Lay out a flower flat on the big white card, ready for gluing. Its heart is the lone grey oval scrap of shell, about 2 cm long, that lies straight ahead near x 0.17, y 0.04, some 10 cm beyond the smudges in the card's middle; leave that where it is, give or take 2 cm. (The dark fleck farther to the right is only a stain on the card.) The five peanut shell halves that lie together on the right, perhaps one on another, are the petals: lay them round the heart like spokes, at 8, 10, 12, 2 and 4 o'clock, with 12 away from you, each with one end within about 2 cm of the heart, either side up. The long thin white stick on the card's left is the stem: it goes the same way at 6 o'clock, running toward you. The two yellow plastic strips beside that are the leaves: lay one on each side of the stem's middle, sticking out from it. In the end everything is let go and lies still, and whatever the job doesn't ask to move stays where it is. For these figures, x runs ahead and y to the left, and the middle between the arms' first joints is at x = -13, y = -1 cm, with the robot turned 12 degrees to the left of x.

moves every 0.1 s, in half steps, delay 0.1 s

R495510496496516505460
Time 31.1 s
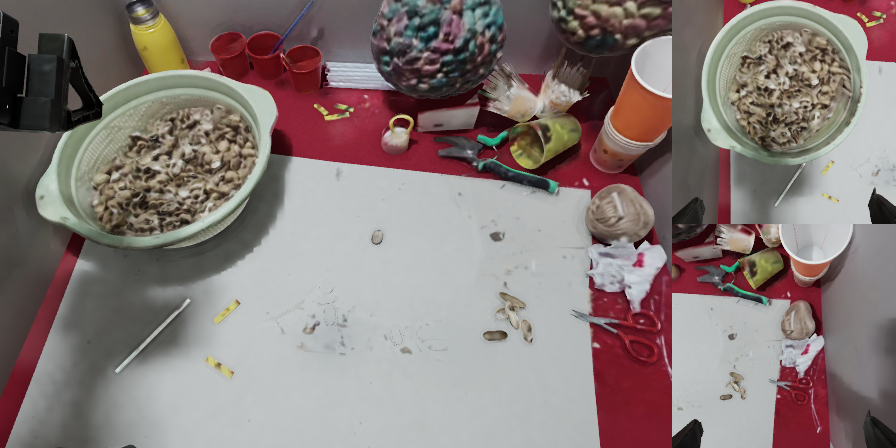C561 R577567303504589546600500491092 L439566314502589546600502492092

R489520495491530509460
R477544489489542513460
R468560483488548511470
R477546485493542507482
R478538483499546506500
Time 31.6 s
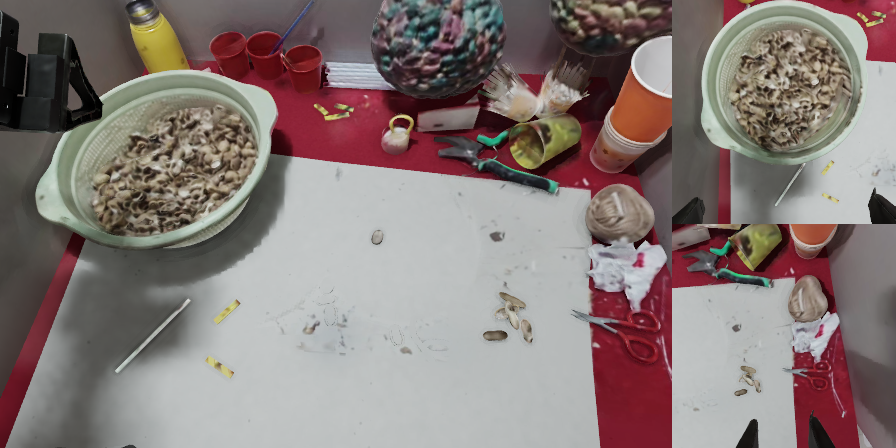C561 R571578301505594534596505473023 L439566314502589546600502492092

R476542483502548506500
R480536482499540506500
R478540483499544506500
R475546486500546507500
R478538486500540507500
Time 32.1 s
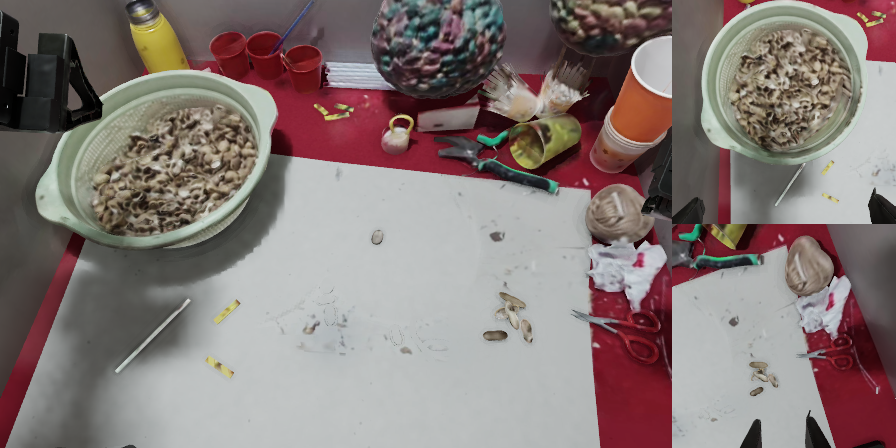C561 R566587298508596528588506454023 L439566314502589546600502492092

R478540486500544507500
R472544488500546507500
R477538489499540506500
R477542489499544506500
R473550490499546506500
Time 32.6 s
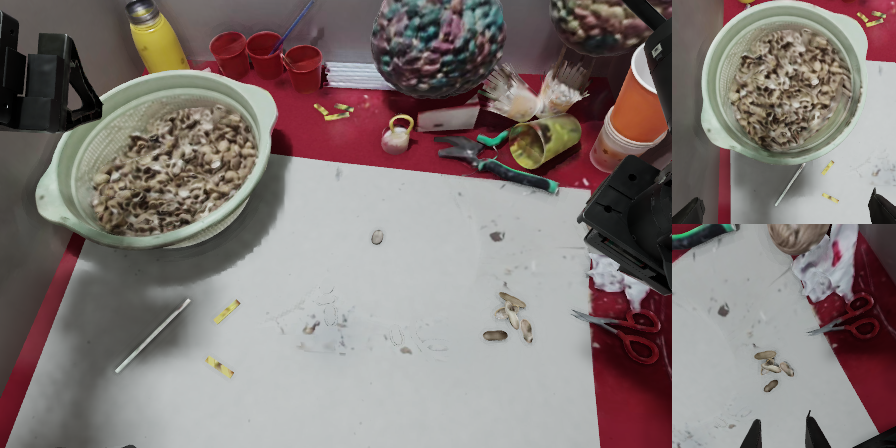C561 R559598295509597521575507434023 L439566314502589546600502492092

R477544489499538506500
R476548490497542507500
R470556492496546508500
R474548491495538506500
R472552488493542507500
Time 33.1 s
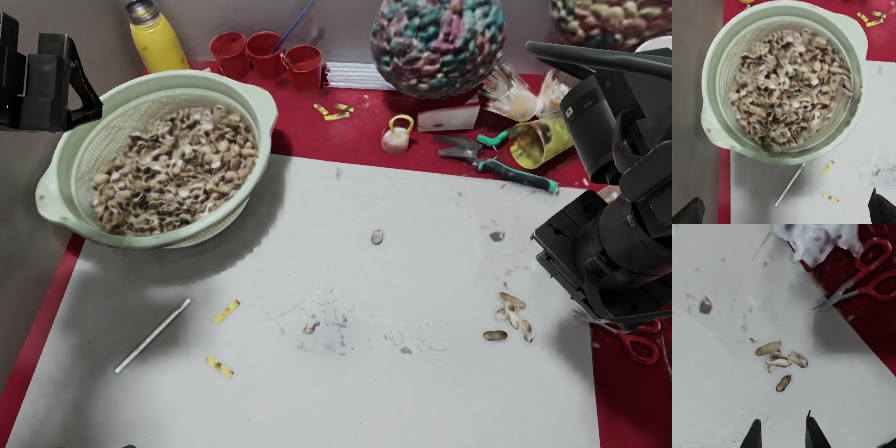C561 R552611291509599513556505417023 L439566314502589546600502492092

R465556488494544509500
R469550488494538509500
R472548488494538509500
R471542491497534510500
R471542491494532509500
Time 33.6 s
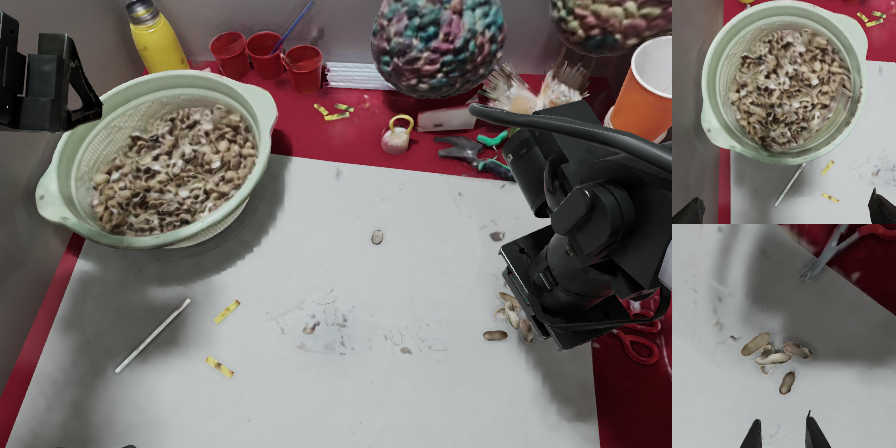C561 R547620289508599508538504408023 L439566314502589546600502492092

R476534490493528507500
R478528493494534509500
R481522494493536510500
R485518496493534510500
R487518499496526508500
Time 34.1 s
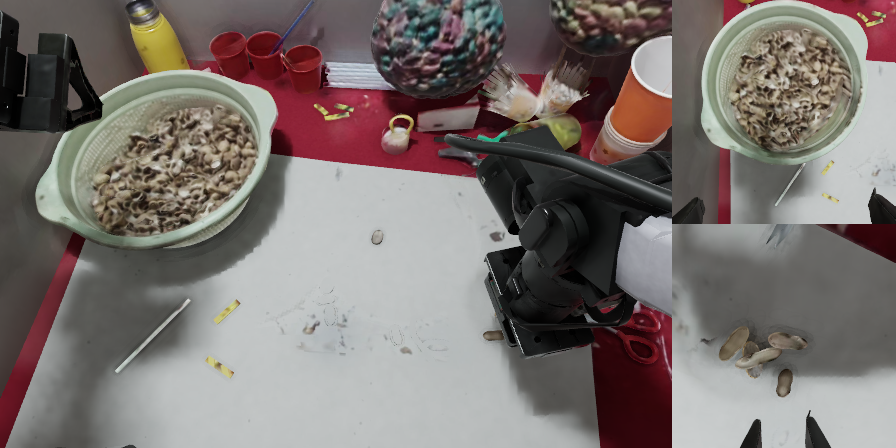C561 R544626288504600501519500402023 L439566314502589546600502492092

R491518501497520507500
R494518499498516504500
R497520500498512504500
R497516500498510504500
R497510500498506504500
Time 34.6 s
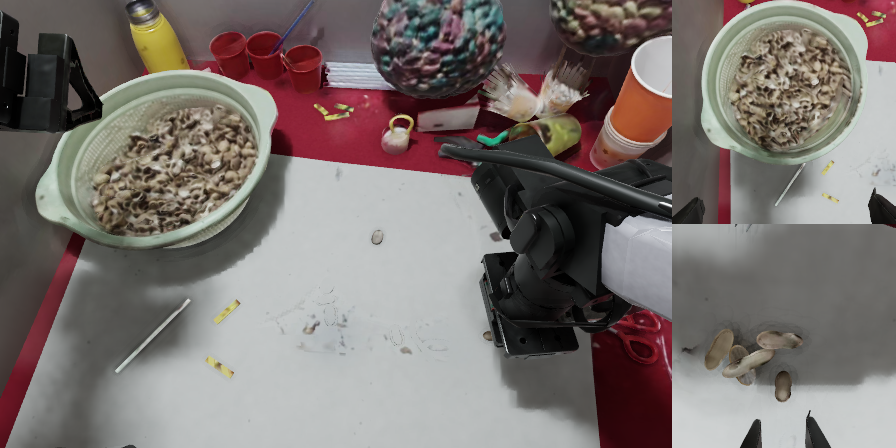C561 R542630287502600499509499400023 L439566314502589546600502492092

R498504501
R500502503
R501502504
R501502504
R502502503
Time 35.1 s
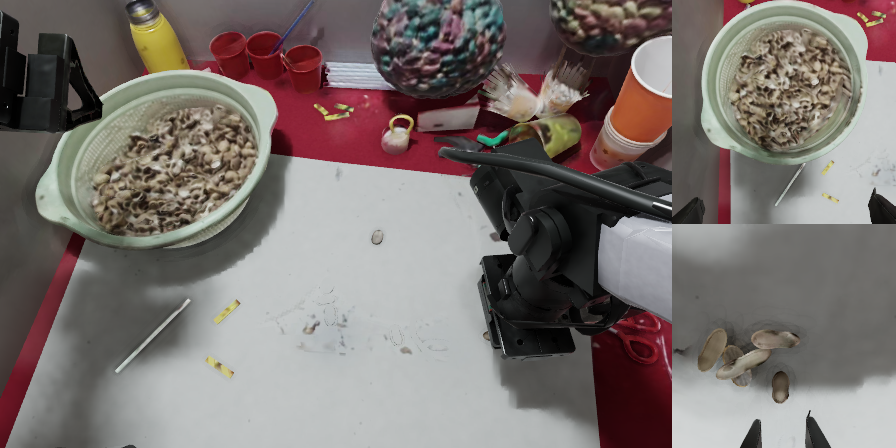C561 R542630287500600498508498400023 L439566314502589546600502492092

hold
hold
hold
hold
R501512502500502500500
R503522500502504499500
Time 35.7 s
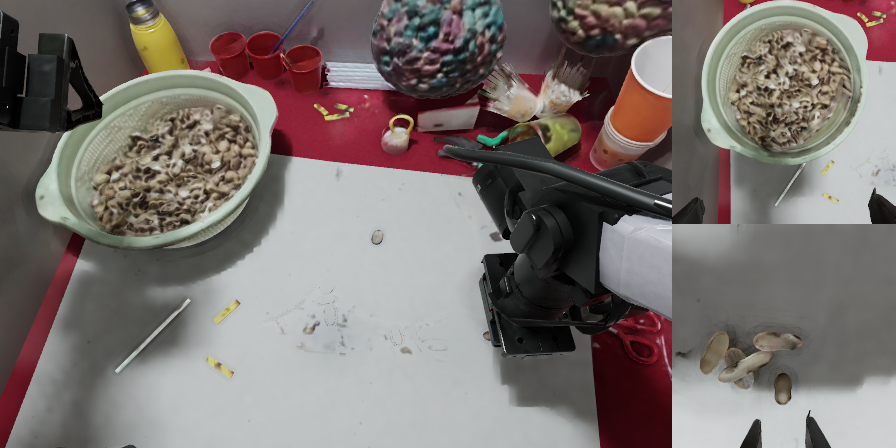C561 R542631288500600499507499400023 L439566314502589546600502492092

R503526498
R503520498
R503516500
R503514500
R503514498
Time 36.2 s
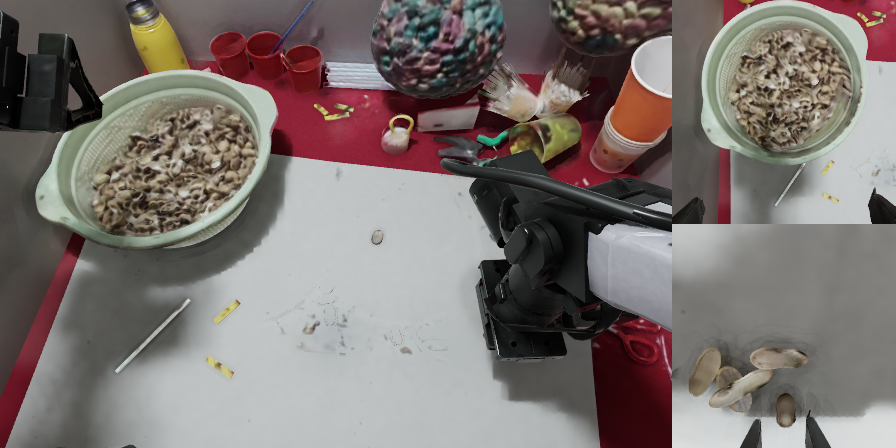C561 R542635288500600499505499400023 L439566314502589546600502492092

R503514498
R502516499
R503510500
R503508498
R502508499
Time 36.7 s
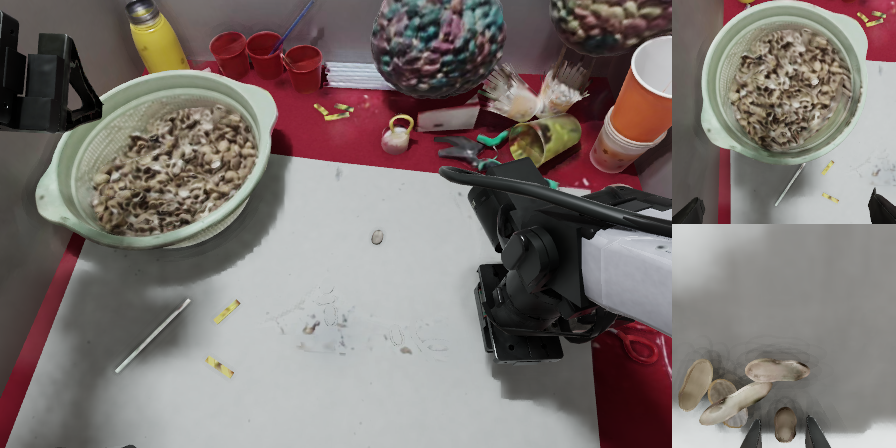C561 R542637288500600499505499400023 L439566314502589546600502492092

R503508498
R503508498
R503508498
R503508498
R503508498
R503508498
R503508498
R503508498
R503508498
R503508498
R503508498499500498485
R503508498499502498485
R504506502499500498494
R504506502
R504506502
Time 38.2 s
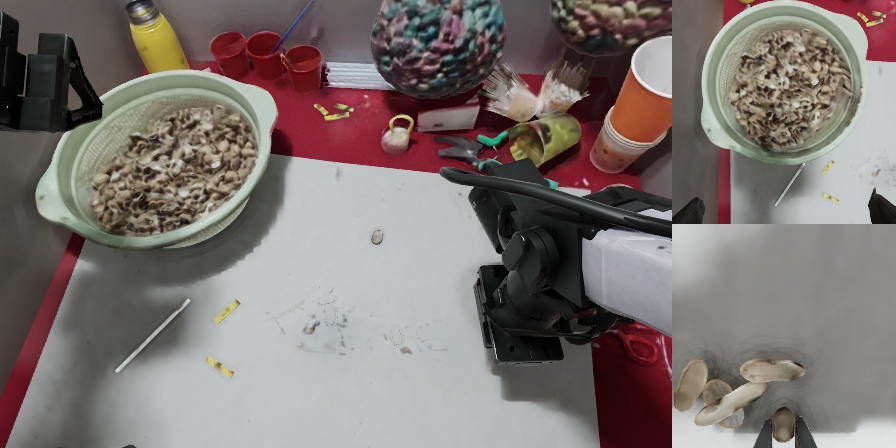C561 R542637287499600499505499400011 L439566314502589546600502492092

R504506502
R500492514507500500500
R496478525516500501500
R496470525516500501500
R496462522514500502500
R496456515503500498500
R492450513494500495500
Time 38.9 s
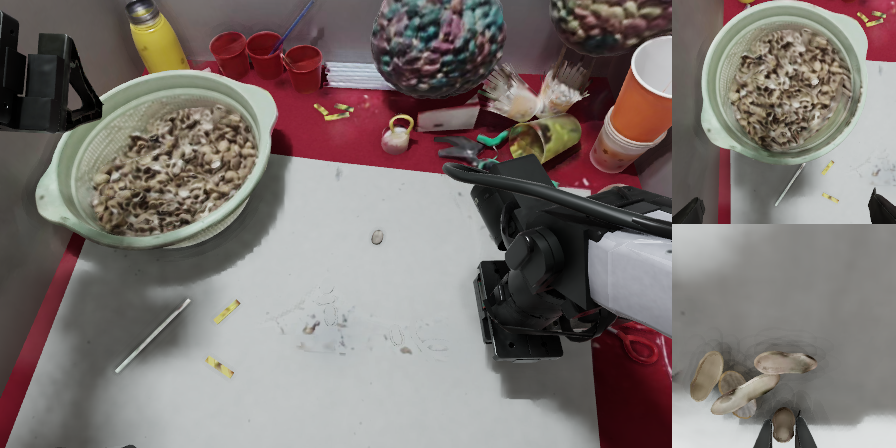C561 R542636288498600501504501400011 L439566314502589546600502492092

R490460517
R491476519
R495486511
R497486510
R495486511
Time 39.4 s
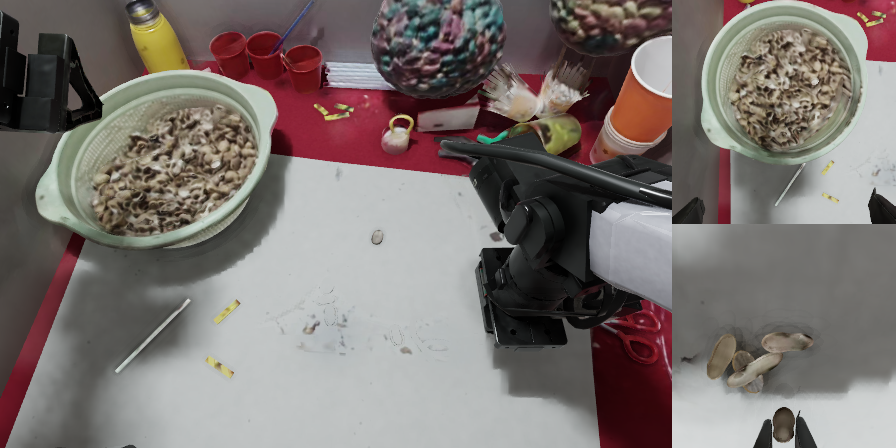C561 R541632289499600498502498400011 L439566314502589546600502492092

R495486511
R496490508
R500496503
hold
hold
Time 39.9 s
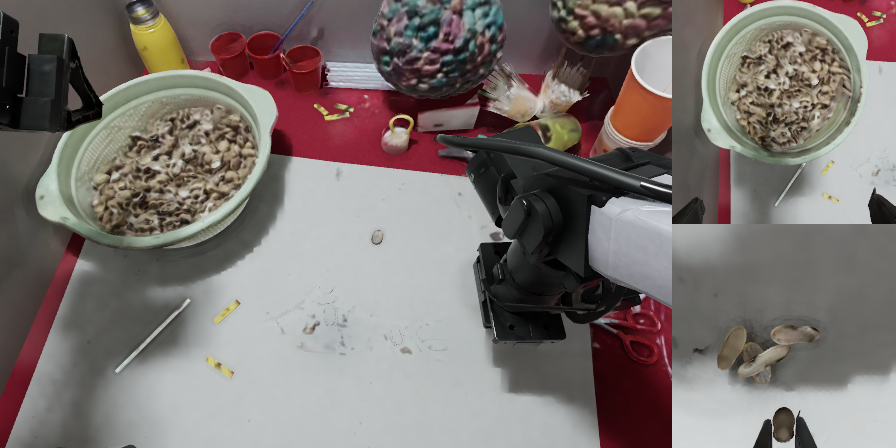C561 R541630290500600499503499400011 L439566314502589546600502492092

hold
hold
R487490509501494502500
R475482520501492502500
R455484537501490502500
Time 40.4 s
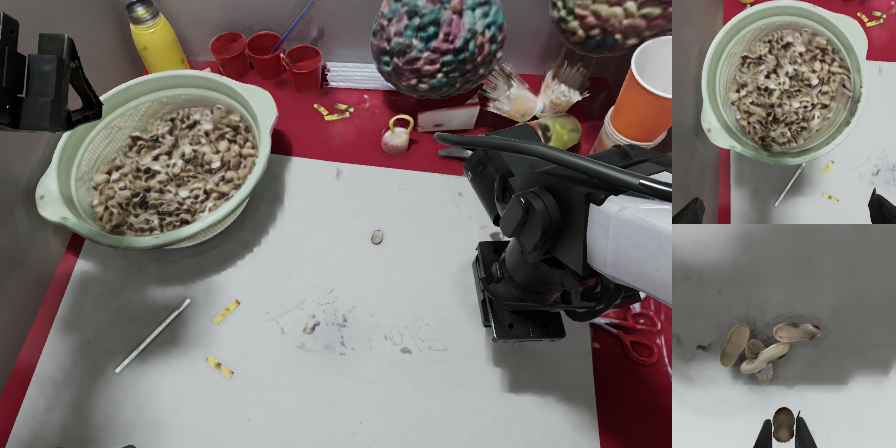C561 R540629291500600499505499400011 L439566314502589546600502492092

R441490544500492500500
R439496546498494501500
R438498547498496501500
R438500547498496501500
R436502545500496500500
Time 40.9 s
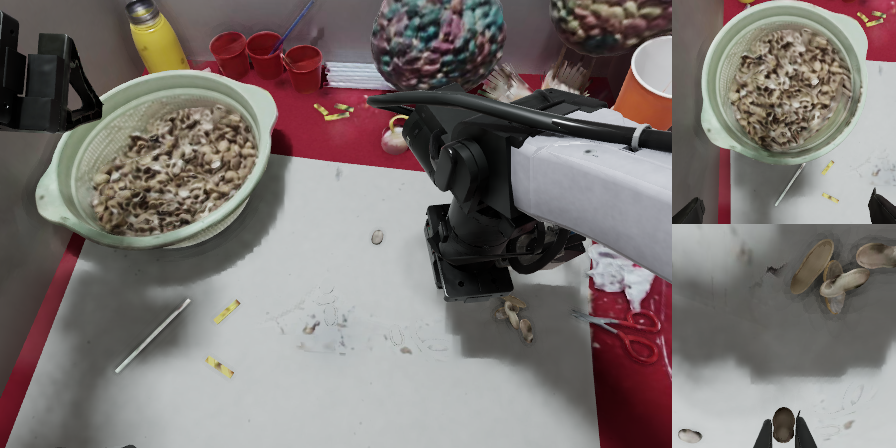C561 R528627301500600500512500401011 L439566314502589546600502492092

R436504545497496500500
R436504548497496500500
R439508548500496500500
R440510547500496500500
R446512541499496498500
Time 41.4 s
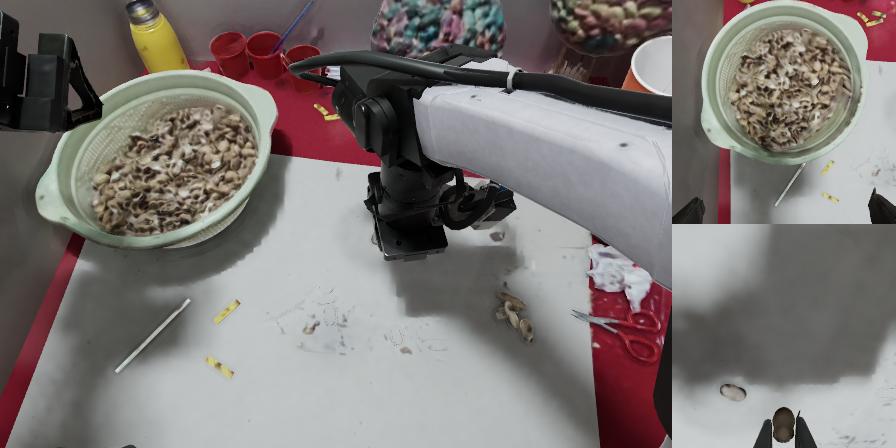C561 R512627313500600500517500401011 L439566314502589546600502492092

R452512536499496498500
R464512528
R472516522498496501500
R478520518498494501500
R484522512497494500500
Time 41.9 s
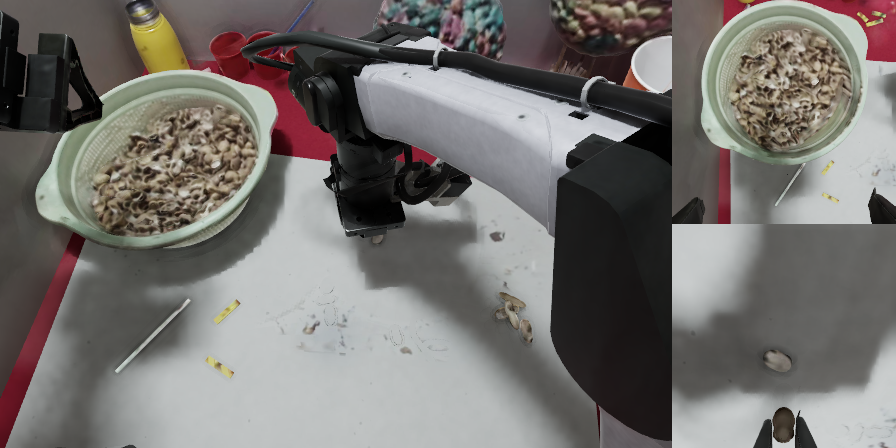C561 R504628319500600500520500402011 L439566314502589546600502492092

R487518506497494500500
R492518503497494500500
R497520502498494501500
R498524501498494501500
R500528497497494500500
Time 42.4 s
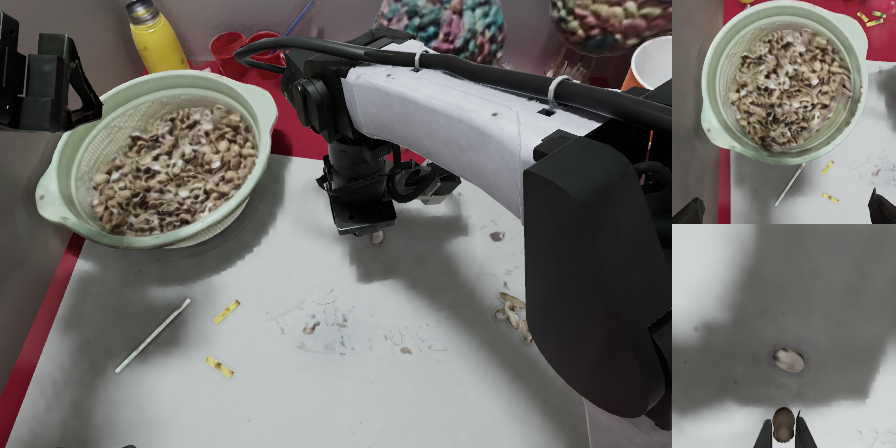C561 R503630321501600500521500402011 L439566314502589546600502492092

R502532496497494500500
R504530492496494498500
R505528489493494497500
R505524489493494497500
R506524491496494498500
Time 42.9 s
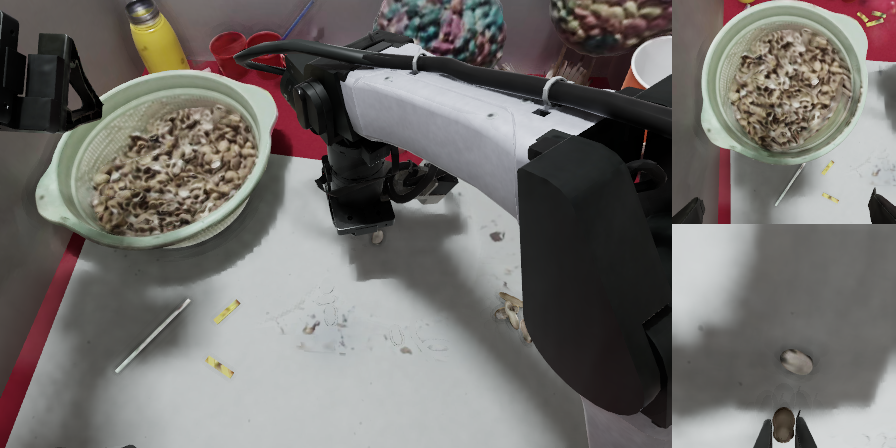C561 R502632321500600501522501402011 L439566314502589546600502492092

R506520491496496498500
R506520491496496498500
R504514492
R502512496
R500508497
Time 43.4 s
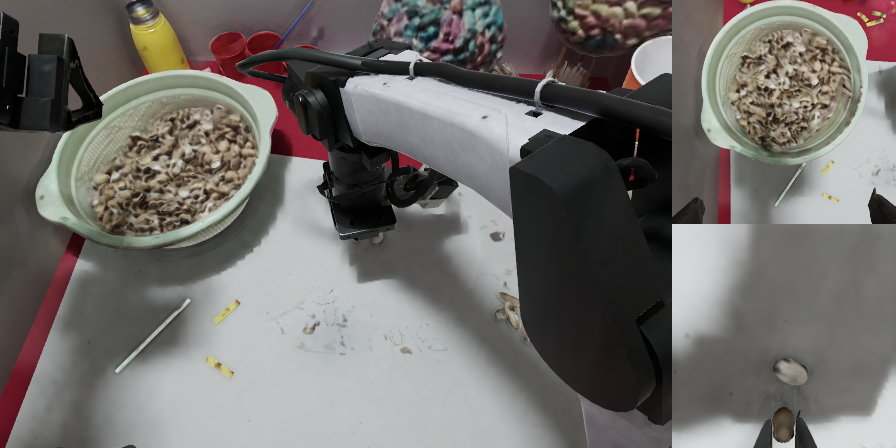C561 R503633320501600499523499403011 L439566314502589546600502492092

R500504497
hold
hold
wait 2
R495502496
R493504493
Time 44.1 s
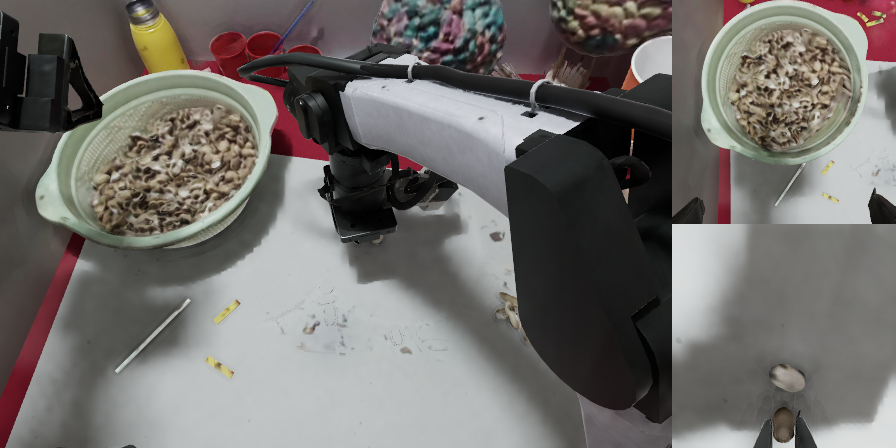C561 R503634320501600499524498403011 L439566314502589546600502492092

R491504491
R494508495
R499512498
R502510499
R502508499
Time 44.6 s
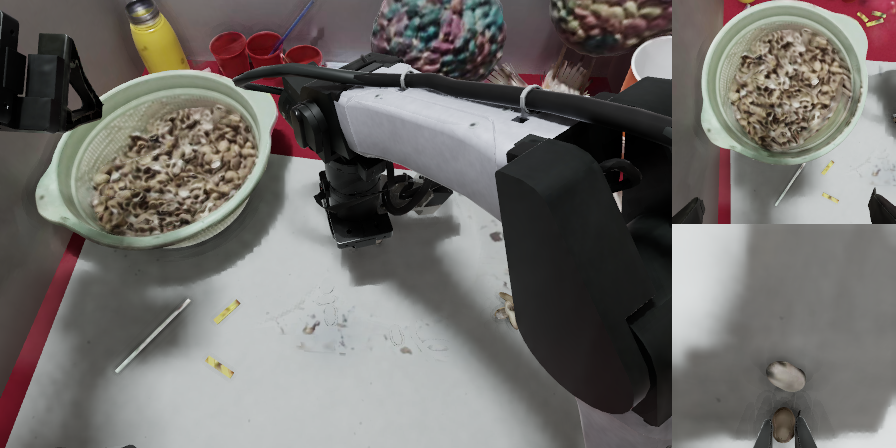C561 R502636319501600499525499403011 L439566314502589546600502492092

hold
hold
hold
hold
hold
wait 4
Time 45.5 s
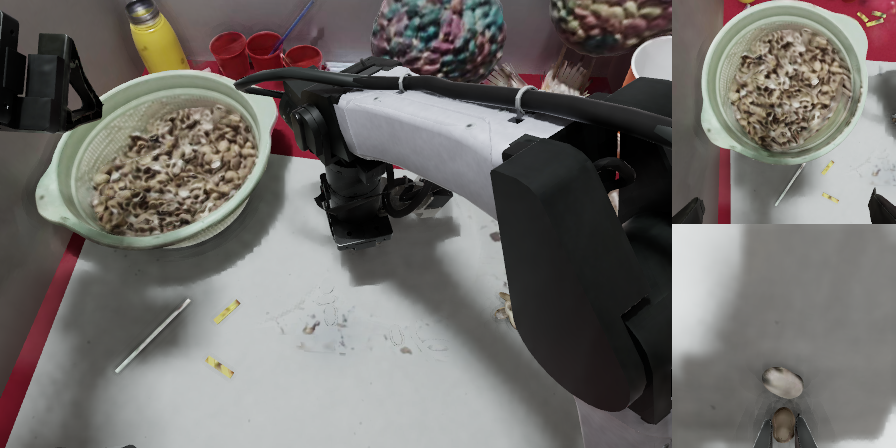C561 R502637319501600499524498403011 L439566314502589546600502492092

R500498500500500500512
R500498500500500500512
R500498500500500500507
hold
hold
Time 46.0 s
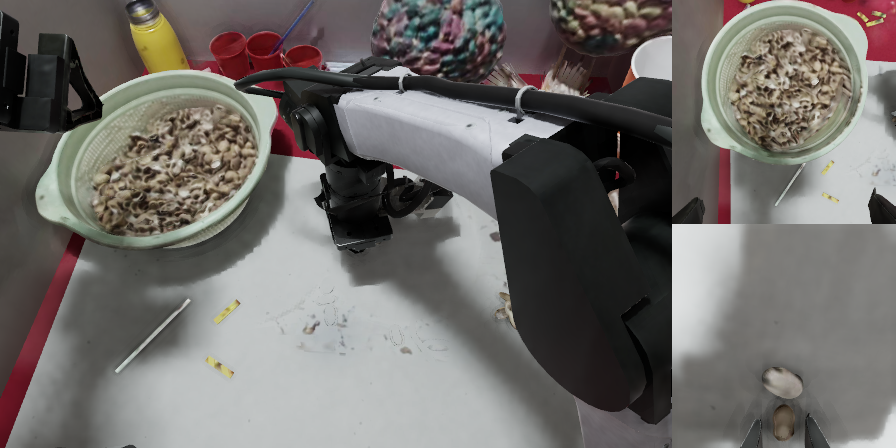C561 R502637319501600499524499403022 L439566314502589546600502492092

hold
R498480504505500504500
R494458509510500507500
R494450509510500507500
R494440509510500507500
R504438502512484506500
R512440499513468505500
R536446482514454502500
R559458466510448497500
R553466475510458497500
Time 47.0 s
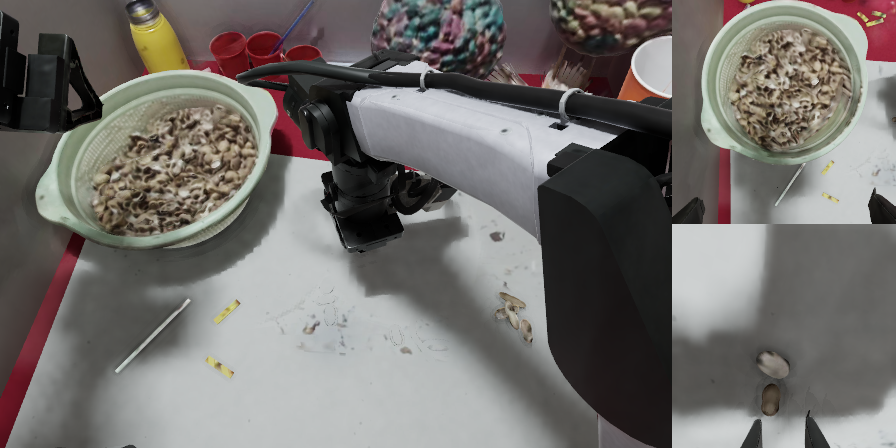C561 R504632316500600501536501407022 L439566314502589546600502492092

R559468480512458496500
R569470476512454496500
R559472480510460497500
R561470482513458498500
R566474475515454497500
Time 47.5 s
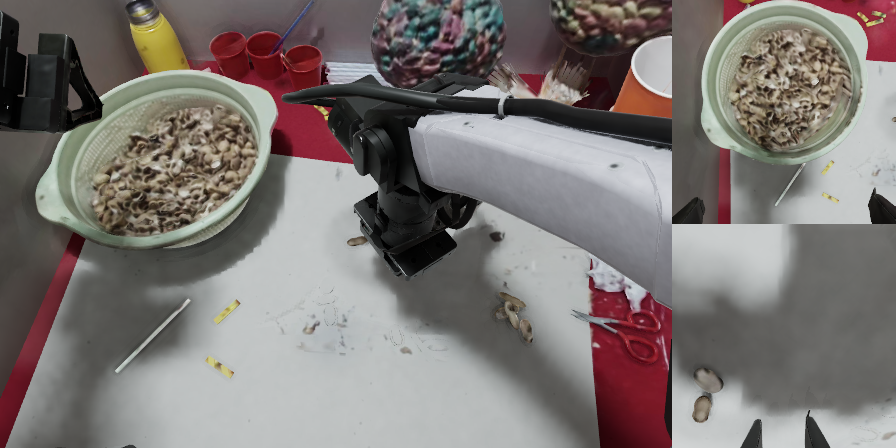C561 R515630308501600502557502418022 L439566314502589546600502492092

R558476478512460496500
R561476479512458496500
R568480474511452495500
R560482477511460495500
R561482479514458495500
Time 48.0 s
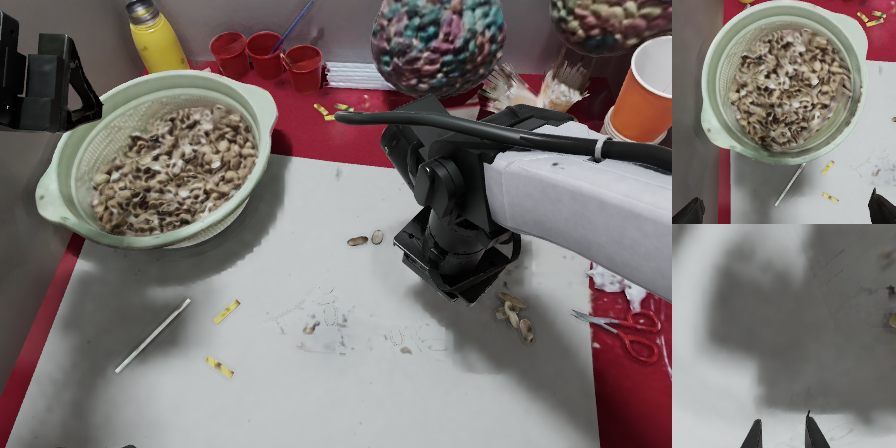C561 R527629300501600505575502434022 L439566314502589546600502492092

R566486473513452494500
R559486476510460493500
R558486478511456495500
R564490472511454495500
R556490475509460496500
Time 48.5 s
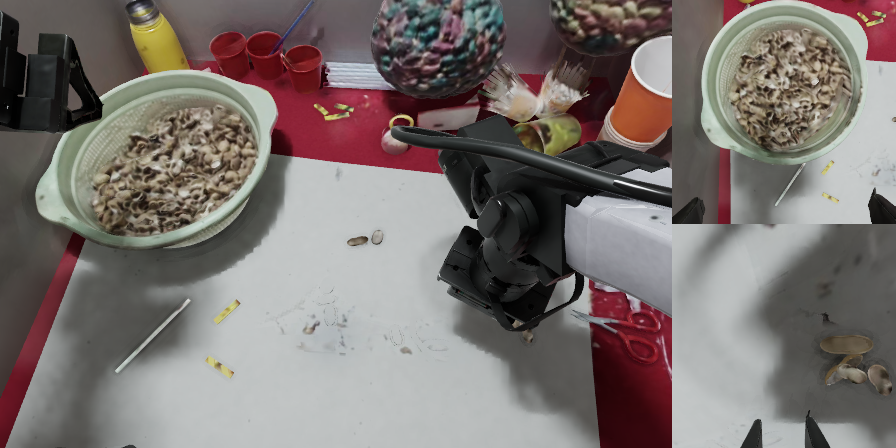C561 R540629293501600508589502454022 L439566314502589546600502492092

R549488480511458495500
R545492480509460496500
R545494478509462496500
R536492485509466496500
R526496489509462496500
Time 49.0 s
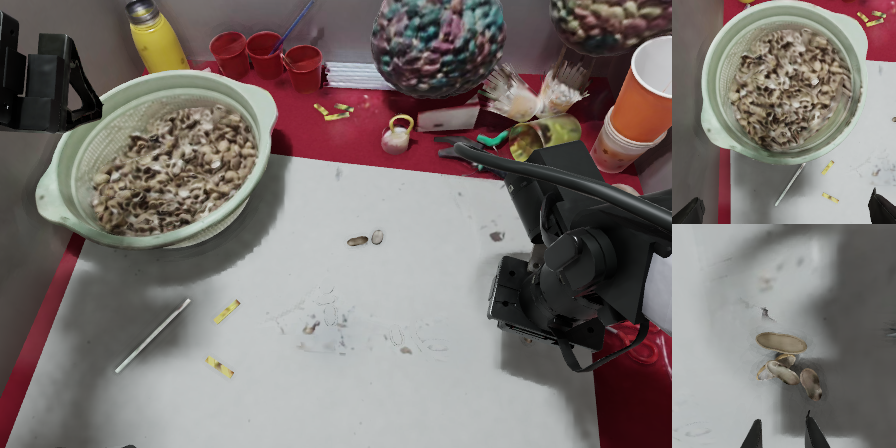C561 R548629288502599510596502471022 L439566314502589546600502492092

R521498492509458496500
R520500493508460497500
R512502496506468498500
R504506499507476500500
R501508502507480500500
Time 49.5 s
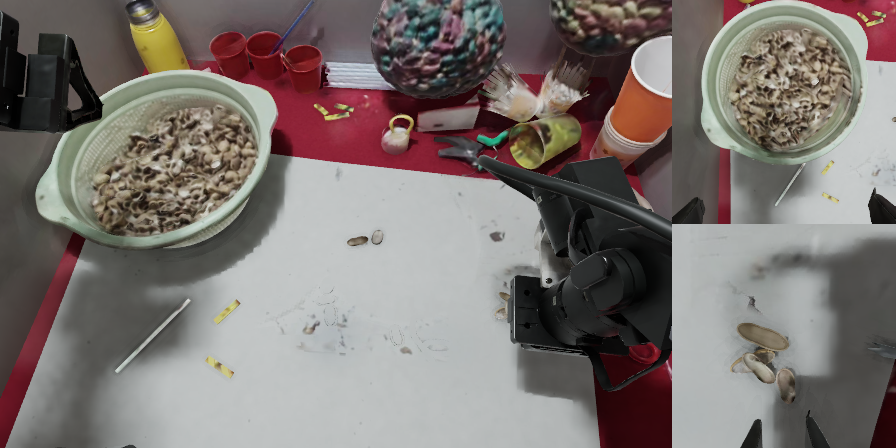C561 R552631286502599513599500490022 L439566314502589546600502492092

R503510500506484501500
R503506500506486501500
R502502499504490502500
R500498500504494502500
R501496502
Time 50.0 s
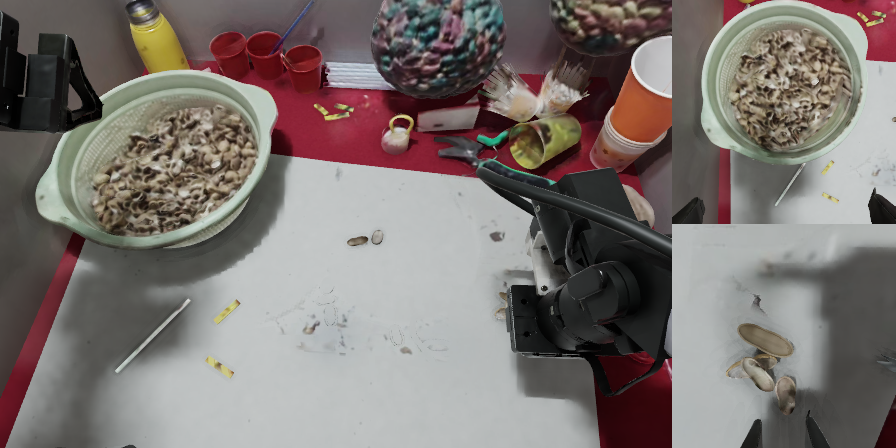C561 R552633286502599514600499497022 L439566314502589546600502492092

R501496502
R501496502
R500494503
R500494503
hold
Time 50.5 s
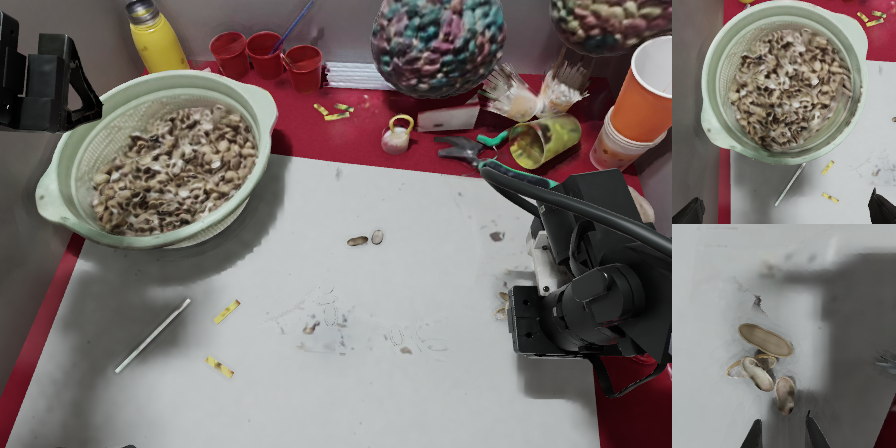C561 R553633286501599515600500499022 L439566314502589546600502492092

hold
hold
hold
R500510500
R500516500
R500520497
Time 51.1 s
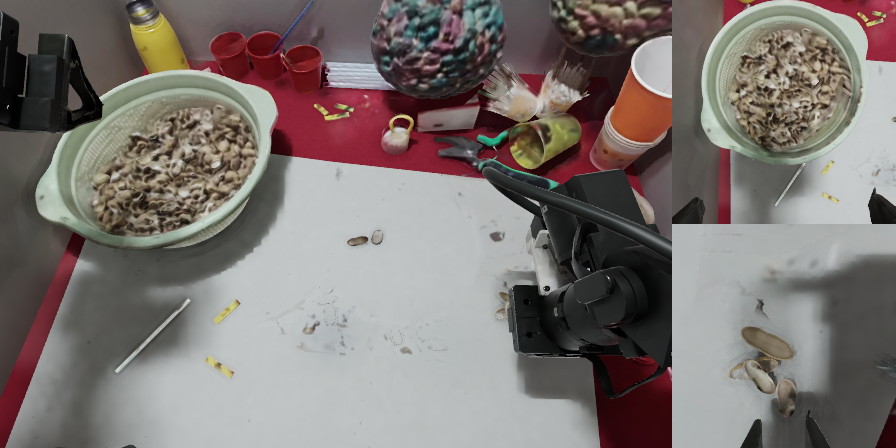C561 R552633287500599517600500499022 L439566314502589546600502492092

R502522496
R502522496
R501524494493500497500
R501524494493500497500
R501520494
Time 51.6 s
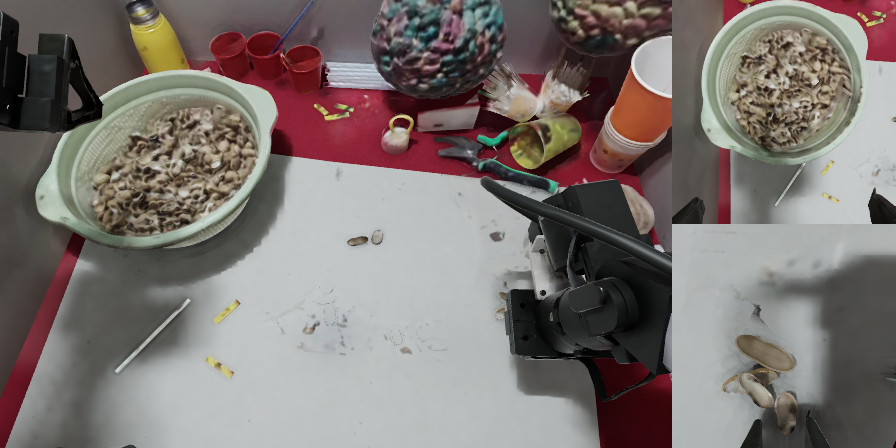C561 R553636287500598518600500499022 L439566314502589546600502492092

R500514493
R501510494
R499508496
R499508496
R499508496
R499506496
R499506496
R500506497
R500506497
R499506496
R499506496
R499506496
R500506497497500500486
R499506496497500500486
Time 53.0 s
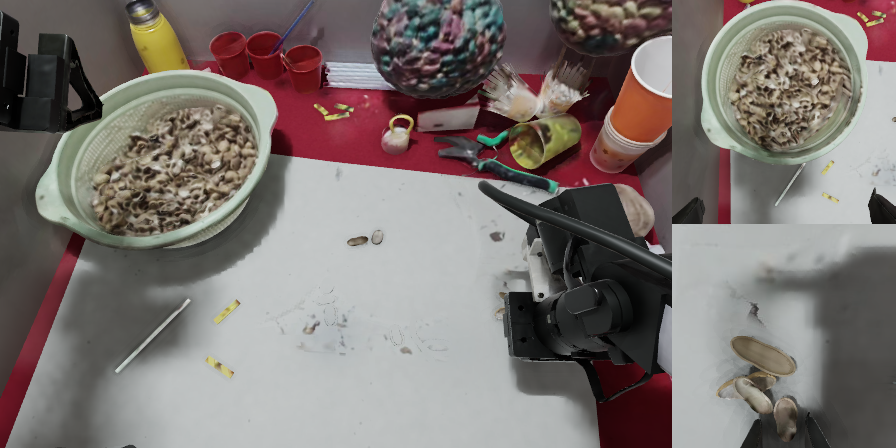C561 R553637287500599517600500499019 L439566314502589546600502492092

R497506495496500501493
R497506495
R497506495
R497506495
R495492506504500502506
R494478519512500504500
R494468519513500505500
R494460519513500505500
R490454514504500502500
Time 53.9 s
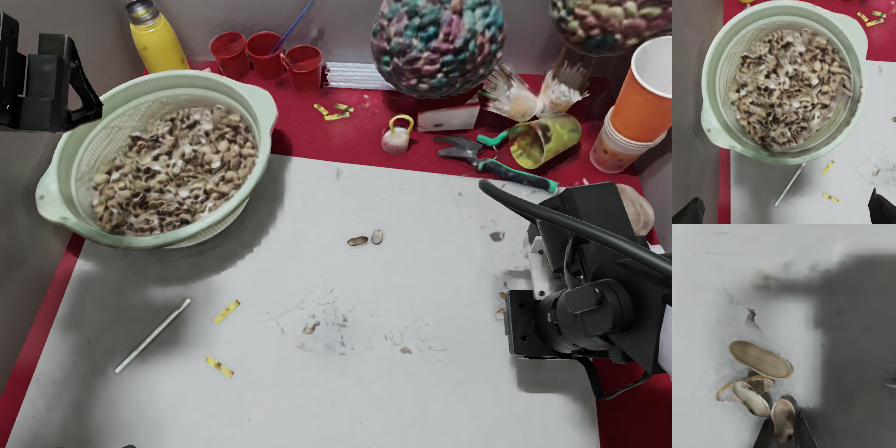C561 R553637288501598519600500499011 L439566314502589546600502492092

R487450509492500499500
R488456518
R491472519
R495480513
R495482511
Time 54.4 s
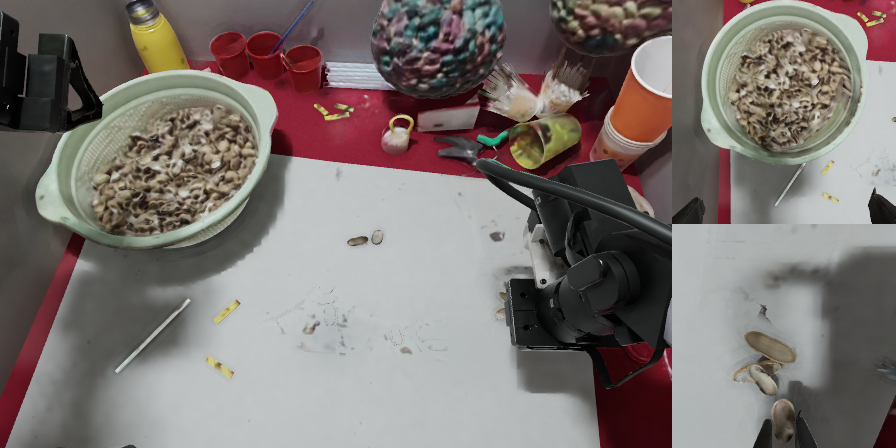C561 R552632288501599514600499499011 L439566314502589546600502492092

R494482512
R494482512
R495486511
R497490507
R500494503
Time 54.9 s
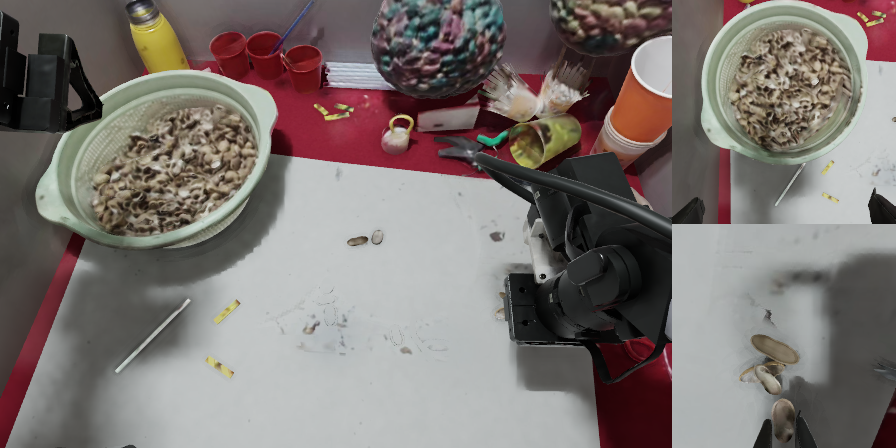C561 R551630289501599515600500498011 L439566314502589546600502492092

R500496503
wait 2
R489488513501504502500
R476480525501510502500
R457484543501512502500
R447496550499514498500
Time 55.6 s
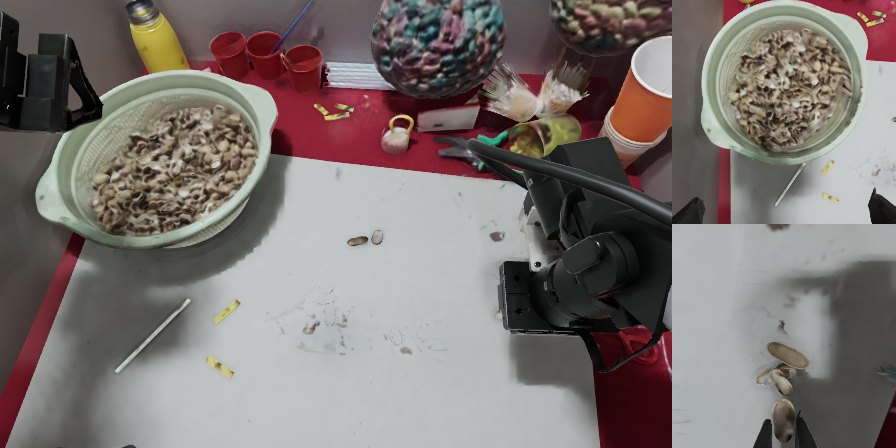C561 R548627292499599517600501497011 L439566314502589546600502492092

R444504552496516498500
R465504540498514497500
R466506541499516496500
R460506548499514496500
R447508557499514496500
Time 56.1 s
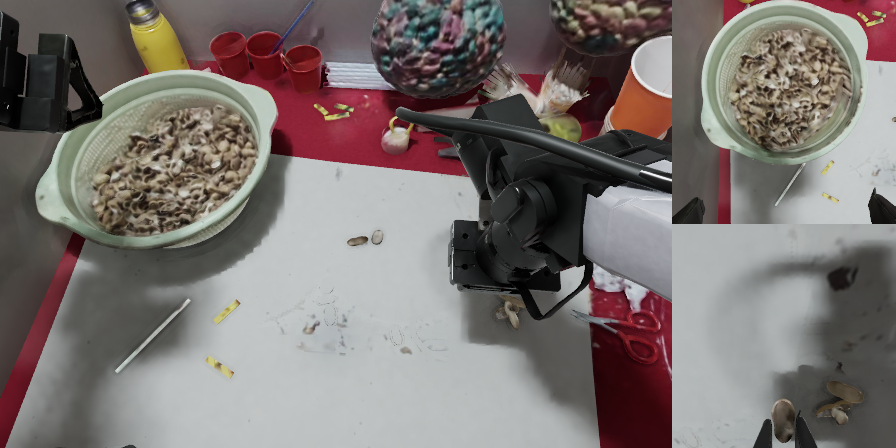C561 R535626303500599516600502491011 L439566314502589546600502492092

R466510541499512496500
R466512539498514494500
R461514545497514495500
R447516557498514494500
R466518541498512494500
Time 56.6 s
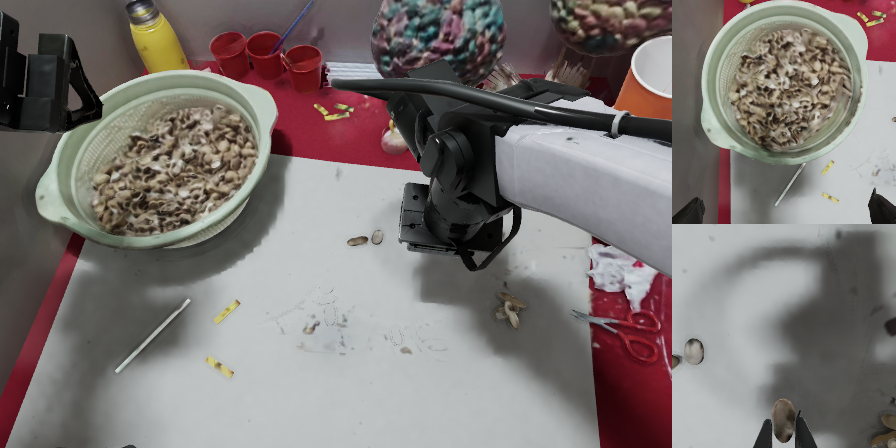C561 R525626312501599516599502486011 L439566314502589546600502492092

R466518541499512496500
R464520545499512496500
R457522550499512496500
R469524536498510494500
R479528529498512494500
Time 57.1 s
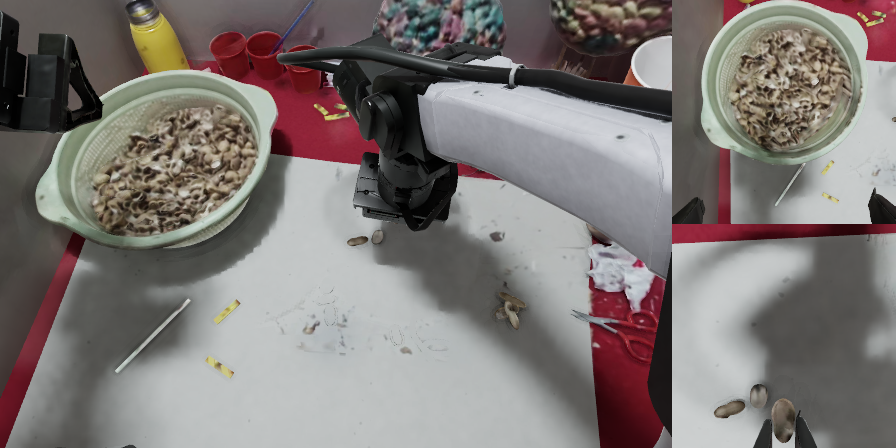C561 R514627323501599517598502480011 L439566314502589546600502492092

R485530523498512494500
R489534520498512494500
R498536511497510492500
R505536504497508492500
R508536501498506494500
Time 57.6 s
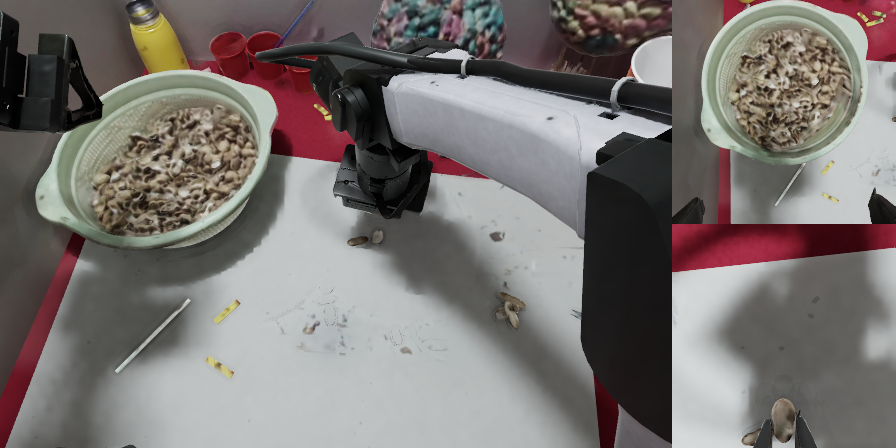C561 R511630326503599516597502475011 L439566314502589546600502492092

R508536501498504494500
R510540500498502494500
R512546496495502493500
R513546494495502493500
R515542490494502492500
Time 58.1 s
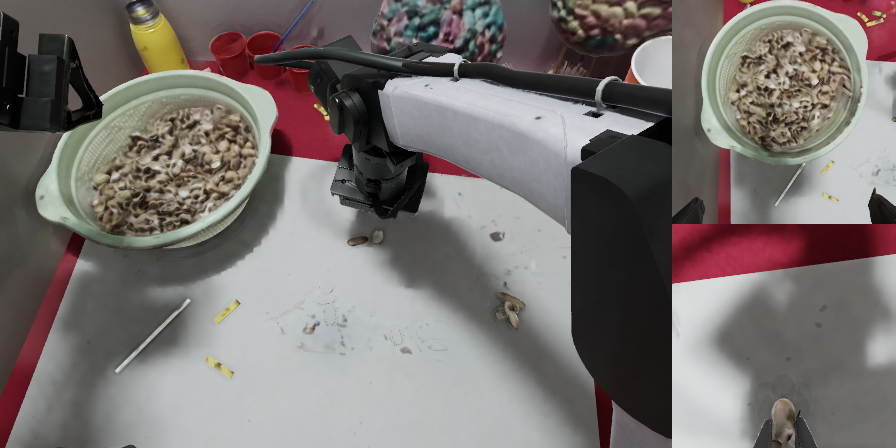C561 R510632328502598517596503473011 L439566314502589546600502492092

R516538488494502492500
R516536488494502492500
R515536490494502492500
R515534490494500492500
R513528491495500493500
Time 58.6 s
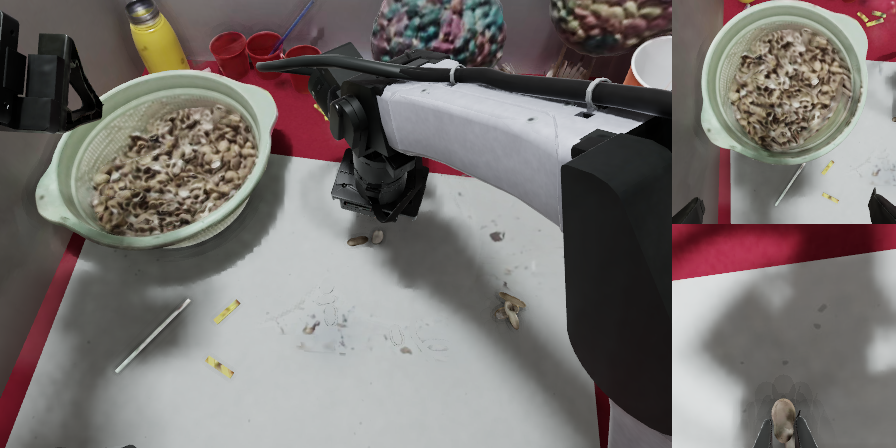C561 R510635327504599516596501472011 L439566314502589546600502492092

R509514496
R506504501
hold
hold
hold
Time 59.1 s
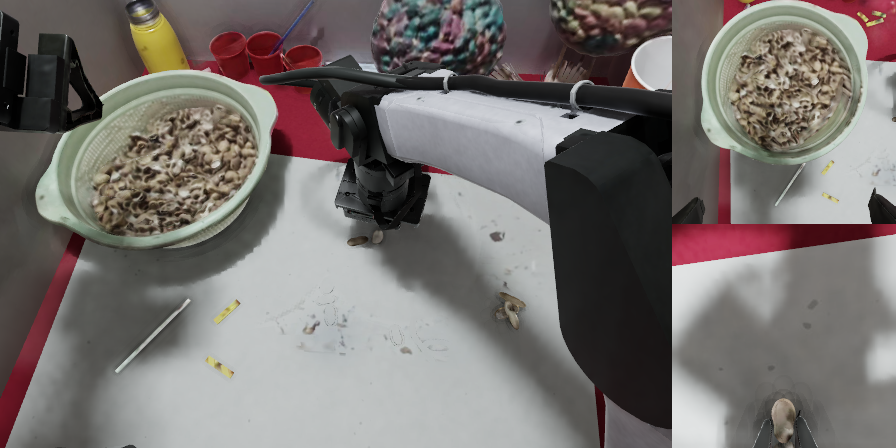C561 R511637326505599515596499472011 L439566314502589546600502492092

R500502500500500500514
R500500500500500500512
R500500500500500500506
hold
hold
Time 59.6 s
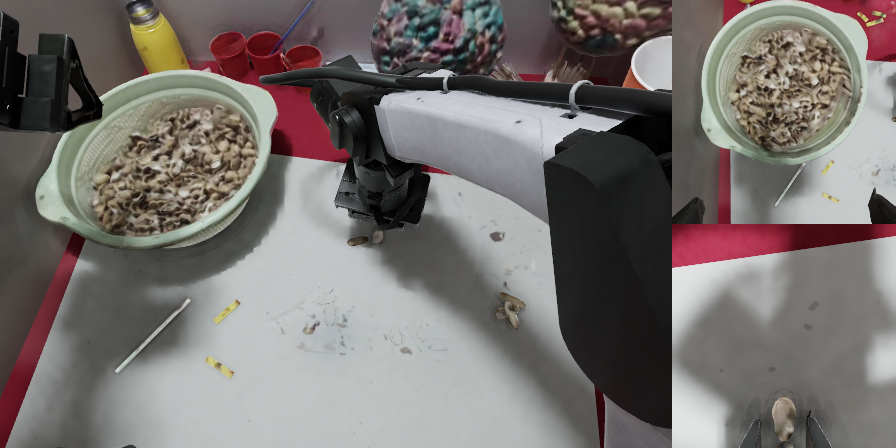C561 R511637326505599515596499472023 L439566314502589546600502492092

hold
R498480504504500502500
R496460508511500505500
R496450508511500505500
R496442508511500505500
R508438497506486505500
R518436487503472505500
R534442469501464504500
R553456450496464505500
